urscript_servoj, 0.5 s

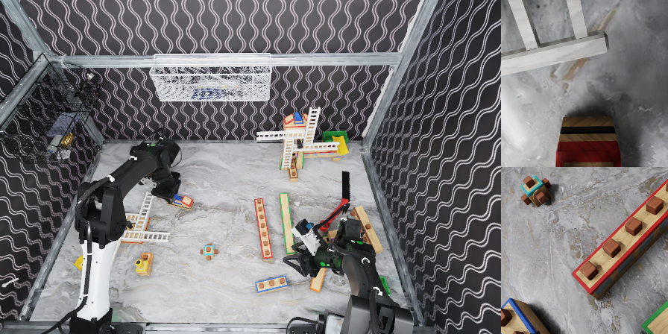R joints -14 69 30 -41 -55 -55, 213 -218 94, 29 77 -56, 78 -54 -33, 57. L joints -7 135 115 -69 1 -88, 445 193 40, 0 -1 -100, 97 -26 0, 31. Camera -101 -108 914, 62 1 -79, 1 -100 -1
servoj([-0.2465, 1.2022, 0.5303, -0.7132, -0.9644, -0.9651]) # right
rq_move(102) # right
servoj([-0.1262, 2.3576, 2.0092, -1.2123, 0.0207, -1.5322]) # left
rq_move(172) # left

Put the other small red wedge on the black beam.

rq_move(100) # right
servoj([-0.1285, 2.3522, 1.9985, -1.2044, 0.0208, -1.5255]) # left
rq_move(132) # left
